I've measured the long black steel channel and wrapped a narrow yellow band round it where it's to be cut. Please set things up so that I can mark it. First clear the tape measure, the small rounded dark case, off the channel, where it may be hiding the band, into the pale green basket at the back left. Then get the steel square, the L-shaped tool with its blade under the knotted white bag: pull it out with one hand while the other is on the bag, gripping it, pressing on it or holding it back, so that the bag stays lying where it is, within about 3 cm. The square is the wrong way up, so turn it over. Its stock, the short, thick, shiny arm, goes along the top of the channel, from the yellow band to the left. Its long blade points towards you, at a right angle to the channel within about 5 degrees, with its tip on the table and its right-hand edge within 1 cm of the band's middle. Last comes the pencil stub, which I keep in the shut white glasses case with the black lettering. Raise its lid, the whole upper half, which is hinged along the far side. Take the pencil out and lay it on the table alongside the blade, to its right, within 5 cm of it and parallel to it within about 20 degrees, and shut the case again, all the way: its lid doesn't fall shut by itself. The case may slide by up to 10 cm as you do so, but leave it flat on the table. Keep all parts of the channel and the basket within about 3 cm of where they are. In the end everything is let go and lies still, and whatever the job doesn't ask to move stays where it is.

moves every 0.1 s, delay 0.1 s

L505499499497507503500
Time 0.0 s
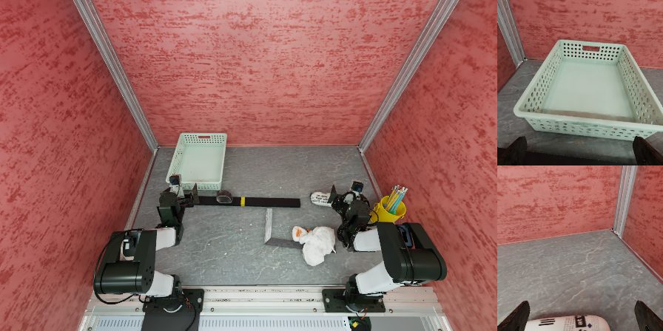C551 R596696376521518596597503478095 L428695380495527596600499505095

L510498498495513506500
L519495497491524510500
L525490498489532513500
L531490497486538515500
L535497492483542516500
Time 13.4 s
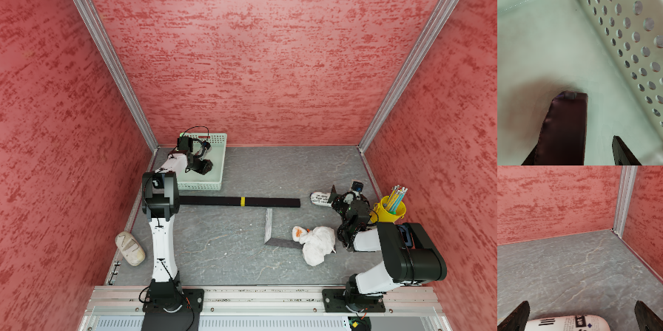C551 R596696376521518596597503478095 L442720423529583547585500448058

R492497487493497500500 L502411492502496500500
R486494477487495500500 L511406483502494501500
R480495469483494500500 L521414472501493501500
R476505464476492500500 L539449453497491501500
R476514462471492500500 L550479441493489502500
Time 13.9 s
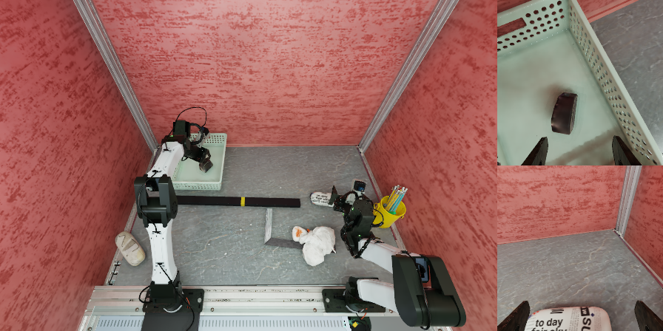C551 R592689369517523596598503482095 L446693420527582550587501451058

R478518461469493500500 L555499434492487502500
R478518459468493500500 L554501439494485502500
R478519457469493500500 L551497445498483502500
R479517455469493500500 L548492449501481502500
R481516454471494499485 L547497450502481502500
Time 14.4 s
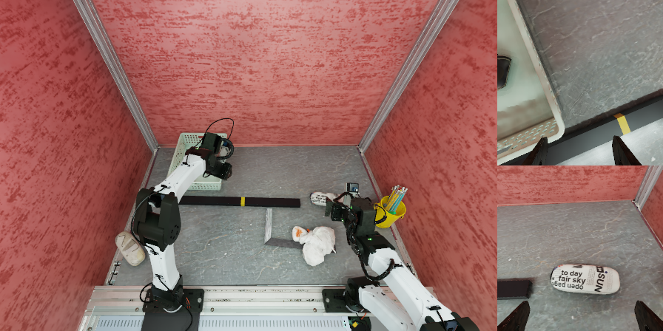C551 R582689357506550587600499493095 L472693391522589541591497458058

R482513453472495499485 L546504450502481501500
R483512453473495499478 L543515451501482501500
R484510453474496499486 L542521452501482501500
R485510453475496499479 L542523453502482501500
R485510453475496499486 L543522453503482501500
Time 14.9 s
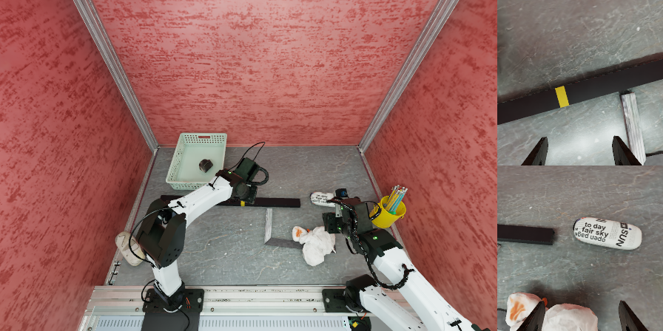C551 R572692342497574567600499506063 L496700367514591539595499468058

R487510455476497498480 L543524455503482501500
R487509456476497498487 L541530456501482501500
R490507464481498499489 L528529467501484502500
R494504471485499499495 L518520479502485502500
R499501481491501500500 L506506495504488501500
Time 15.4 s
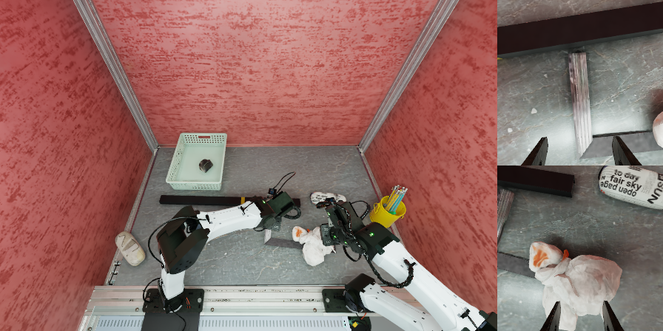C551 R565696329494589545599499514037 L515711345510592538597499477058

R501497488495501500500 L499498506505490501500
R501496493497502500500 L495497508504493502500
R500495496 L495498507504495502500
R500495497 L494499506503496503500
R500495497 L494500506503497503500
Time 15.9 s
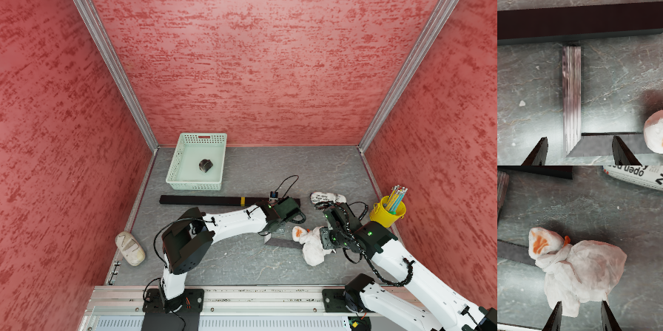C551 R565697325495592540599500513035 L517711344508591540599498484058

R500496498 L495500504502498503500
R500498498 L496501503502499502500
L498500502
hold
hold
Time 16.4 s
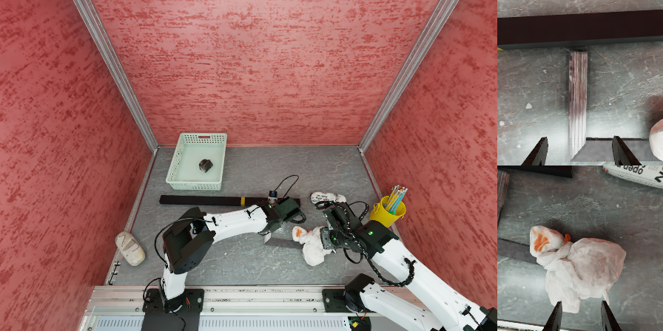C551 R565696325495592539599500513035 L516711345505590542599500487058

hold
hold
R500507507 L500508503499500500495
R501515512 L501515507499499500495
R500528516 L502527513499499500494
R500541517 L504535517
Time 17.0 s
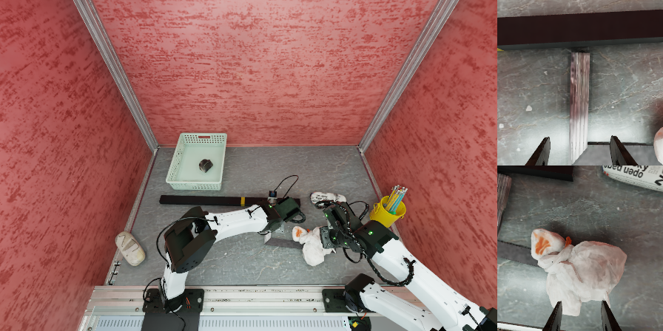C551 R565696326494591540599501512035 L516713346504591542599501488053

R499547514 L505534517500500499495
R498545512502498501500 L505531515
R497536511504498502500 L505524510
R497529510504498503500 L504519507
R497521509504499502500 L503514504
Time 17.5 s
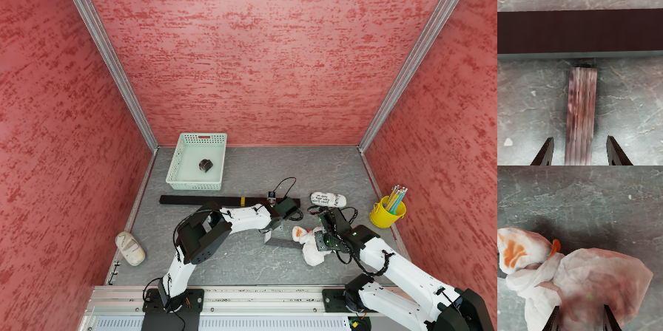C551 R565713328496593537599500513035 L516725353502591542600502491047

R498516507503499501500 L502512502
R499511505 L501509499
R500508503 L500508498
R502508500 L499507497
R503508499 L499507496
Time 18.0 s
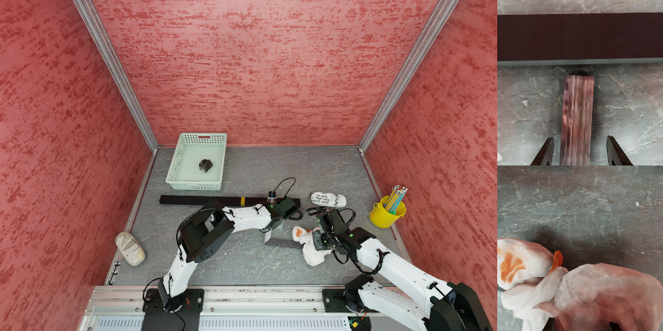C551 R564716331494591541599501513035 L517727354503590543600501490047

R503509498 L498507496
R503509498 L498507496
R502508498 L499506496
R502504499 L501503498
L501502499
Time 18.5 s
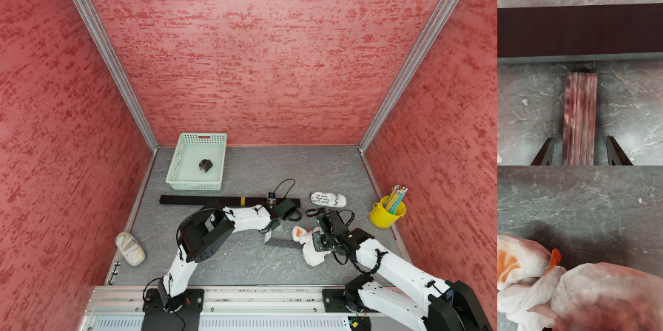C551 R564717330494591540599501514035 L517728354503590543599502489047

L501501499
hold
hold
hold
L500500500500499500460
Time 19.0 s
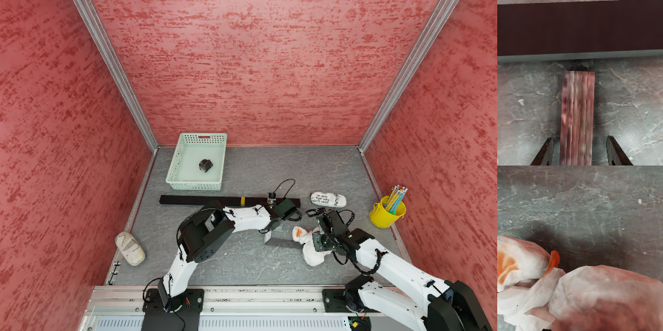C551 R565718330494591540599500514035 L517728353504591542599501488047

L500500500500499500460
L500500500500499500474
L500500500500500500475
L500500500500500500475
L500500500500499500475
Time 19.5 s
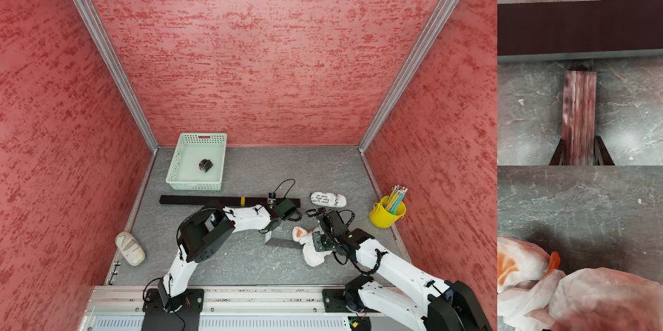C551 R565718330494591540599500514035 L517728353504591542599501488026

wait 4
R500502499 L499493498500499502490
R500504500 L499486497500498505490
R500504500 L493484497501498505490
R500503500 L487484498502497505490
R500503499 L471483498503497505490
R500503499 L457479498503497506490
R500503499 L442475498504497507490
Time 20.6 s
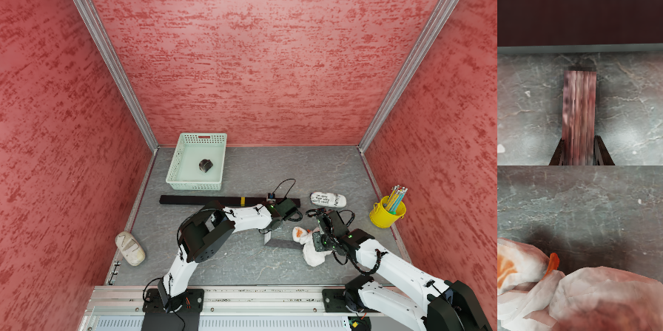C551 R565718331494591541599500514035 L515728351500592539600503491026

R500504498 L435471502504497508490
R501504498 L433470504505498508490
R501503498 L436470505505500508490
R501503497 L438471505505502507490
R501503497 L439472506505503507490
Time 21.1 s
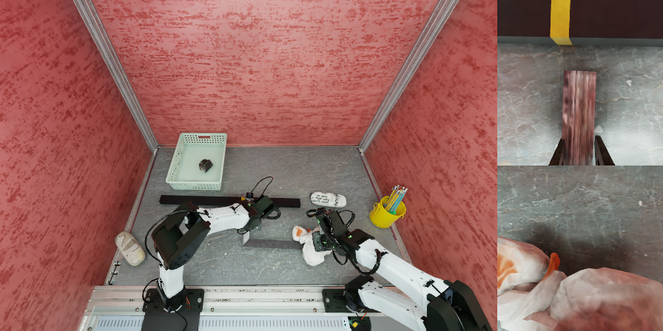C551 R565718331494591541599501514035 L490723350491592538599511498026

R501502498 L442470507505503505490
R500501498 L446468508505504503490
L467452512506503488490
L487435517507503473490
R500487500 L506428519508502461490
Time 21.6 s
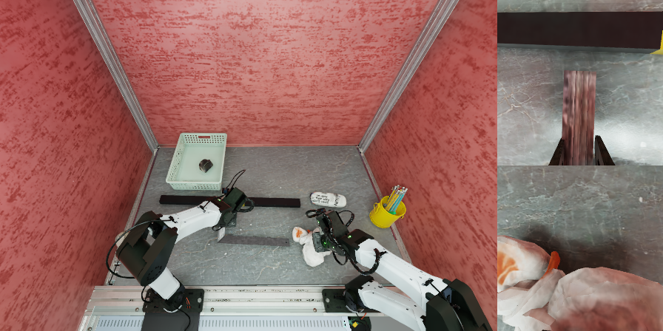C551 R565719330494591540599500514035 L467715352488592538599512501026

R501475501 L515430518508503457490
R501453502 L522446517509500457490
R500434507502500502500 L526458518511497457490
R491433513506502507500 L528466519514495456490
R484443511507504511500 L527470521515493455490
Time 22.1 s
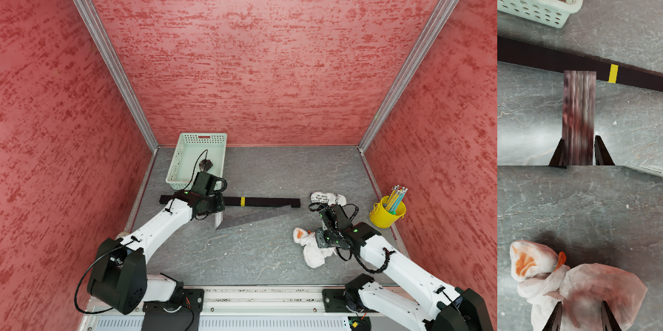C551 R565707331494592539599501513035 L466700358524587544594468511026

R468465512509507520506 L527466525516493454490
R455475517512511528506 L528458531519494452490
R442476525516513536508 L529452534521497451490
R436475532517514542500 L528448534522499450490
R433472536517514546506 L528447535521504450490
